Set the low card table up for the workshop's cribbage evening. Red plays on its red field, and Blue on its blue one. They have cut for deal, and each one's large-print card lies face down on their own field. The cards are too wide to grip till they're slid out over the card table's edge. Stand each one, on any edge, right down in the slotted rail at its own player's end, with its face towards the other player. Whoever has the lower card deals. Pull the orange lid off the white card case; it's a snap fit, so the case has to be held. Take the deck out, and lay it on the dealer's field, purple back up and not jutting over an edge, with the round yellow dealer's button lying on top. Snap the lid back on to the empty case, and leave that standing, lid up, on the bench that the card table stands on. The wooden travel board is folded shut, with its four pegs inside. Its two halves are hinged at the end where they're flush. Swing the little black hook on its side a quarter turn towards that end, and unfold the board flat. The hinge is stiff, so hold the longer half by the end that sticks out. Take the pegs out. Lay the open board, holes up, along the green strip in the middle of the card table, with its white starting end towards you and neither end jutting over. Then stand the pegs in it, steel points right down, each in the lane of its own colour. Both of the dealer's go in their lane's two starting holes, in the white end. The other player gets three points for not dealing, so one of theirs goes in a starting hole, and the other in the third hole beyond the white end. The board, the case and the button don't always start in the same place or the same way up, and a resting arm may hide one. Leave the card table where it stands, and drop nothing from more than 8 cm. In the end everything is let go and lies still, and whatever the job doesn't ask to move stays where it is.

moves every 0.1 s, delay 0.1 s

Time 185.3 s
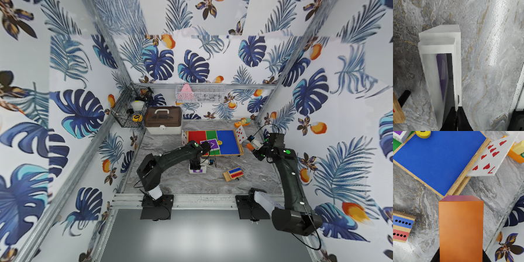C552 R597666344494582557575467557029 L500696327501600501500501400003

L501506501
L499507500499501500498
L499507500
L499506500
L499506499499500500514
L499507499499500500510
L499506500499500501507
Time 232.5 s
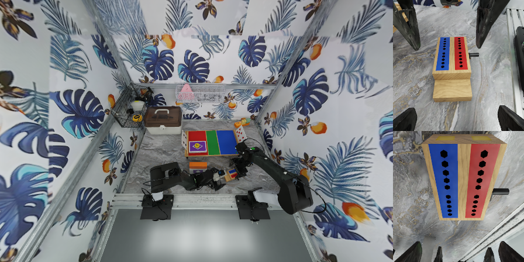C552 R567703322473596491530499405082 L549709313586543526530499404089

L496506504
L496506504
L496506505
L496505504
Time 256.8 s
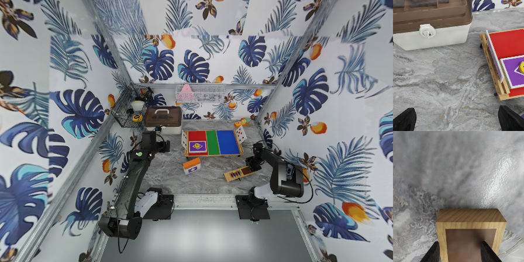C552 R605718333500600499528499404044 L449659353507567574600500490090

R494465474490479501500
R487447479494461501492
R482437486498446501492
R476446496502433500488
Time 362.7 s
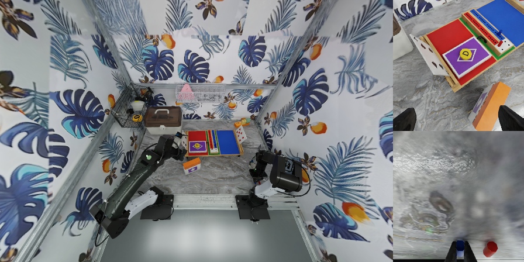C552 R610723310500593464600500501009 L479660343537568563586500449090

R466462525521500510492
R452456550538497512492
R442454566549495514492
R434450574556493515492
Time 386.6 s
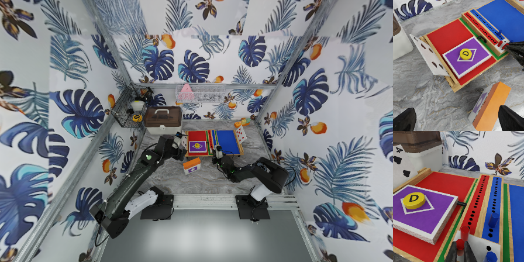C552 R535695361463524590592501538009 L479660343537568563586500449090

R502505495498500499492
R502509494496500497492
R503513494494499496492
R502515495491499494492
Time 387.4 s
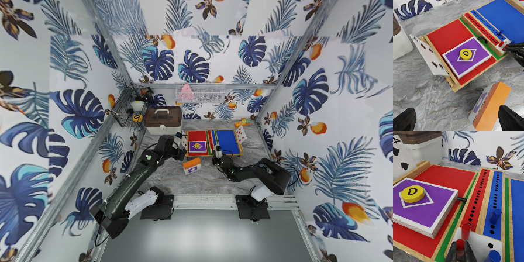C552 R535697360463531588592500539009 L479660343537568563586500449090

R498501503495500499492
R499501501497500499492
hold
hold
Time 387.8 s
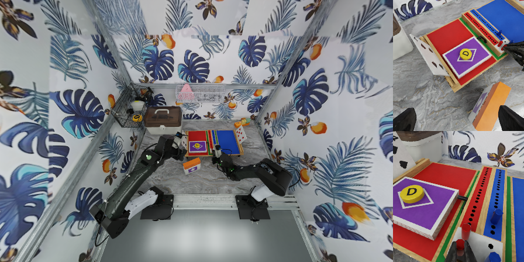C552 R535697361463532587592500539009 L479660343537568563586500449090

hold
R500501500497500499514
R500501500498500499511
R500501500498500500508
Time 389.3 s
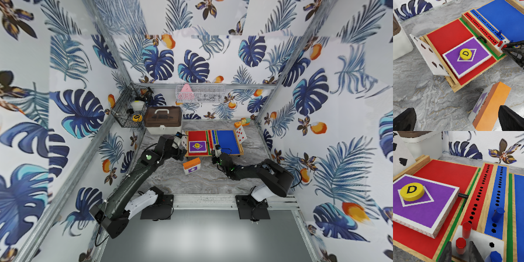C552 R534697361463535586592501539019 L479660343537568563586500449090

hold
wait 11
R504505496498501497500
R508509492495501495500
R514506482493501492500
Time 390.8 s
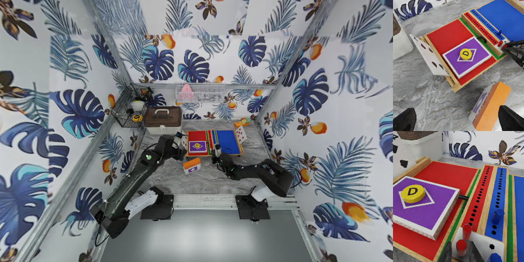C552 R535698361463536586592501539019 L479660343537568563586500449090

R520500474492502490500
R521485470492502490500
R521481469491501489500
R518470476490501490500
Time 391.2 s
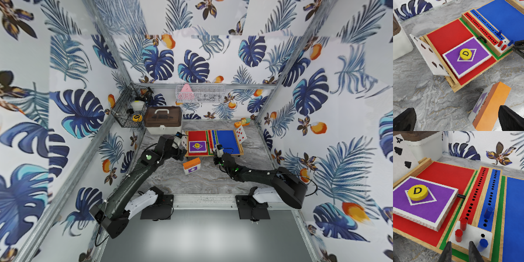C552 R537690355464538585592499539019 L479660343537568563586500449090

R513457484491500491500
R518457486489501492500
R526465485486502491500
R547488482479504490500
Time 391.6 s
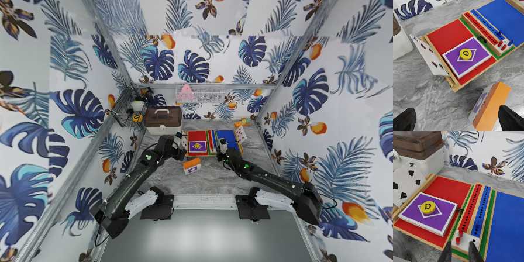C552 R539669353464539585592500539019 L479660343537568563586500449090

R564503481474506490500
R577512481472509491500
R578513479472509492500
R573509483476509493500
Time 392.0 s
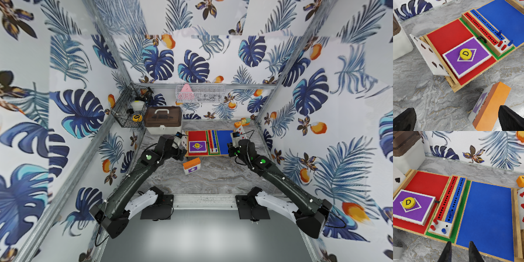C552 R564660353479556580597503523019 L479660343537568563586500449090

R568505486480509494500
R553501492486508495500
R540499497491507496500
R518503496494502497500
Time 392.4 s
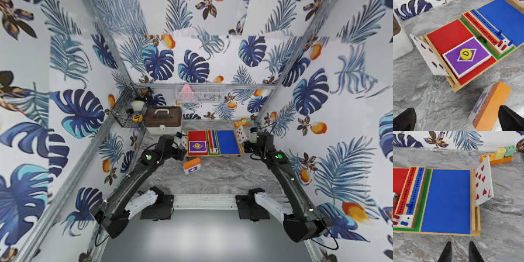C552 R585657353495565576600501506019 L479660343537568563586500449090

R505505494495498498500
R499505493496497499500
R498504493497497499500
R499504494497498499500
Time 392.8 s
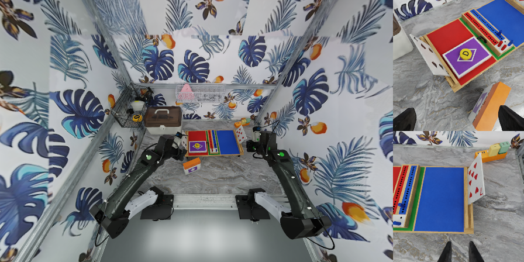C552 R588657354496567574600501505019 L479660343537568563586500449090

R499503494498498499500
R500502495
R500501496
R500500497
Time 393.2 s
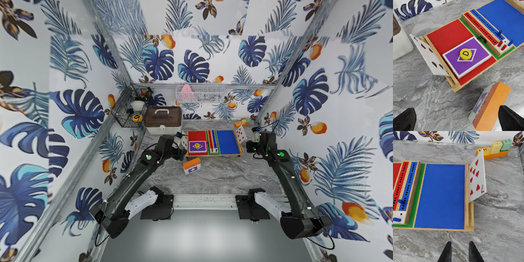C552 R587658352495569572600500506019 L479660343537568563586500449090

hold
hold
hold
hold
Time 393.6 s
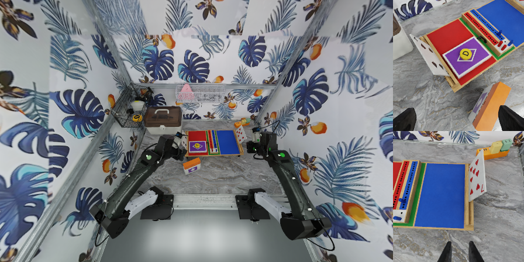C552 R587658352495568573600500507019 L479660343537568563586500449090

hold
hold
hold
hold
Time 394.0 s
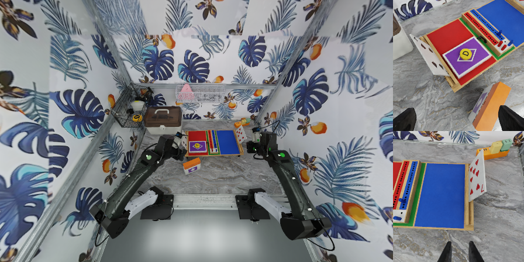C552 R587658352495568573600500507019 L479660343537568563586500449090

hold
hold
hold
hold
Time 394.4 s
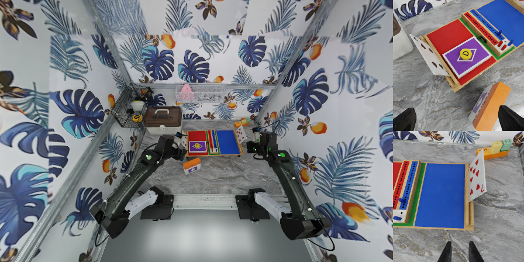C552 R587658352495568573600500507019 L479660343537568563586500449090

hold
hold
hold
hold
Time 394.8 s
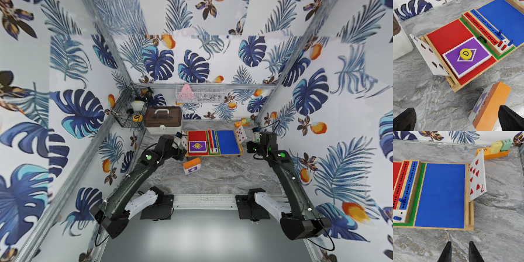C552 R587658352495568573600500507019 L479660343537568563586500449090

done
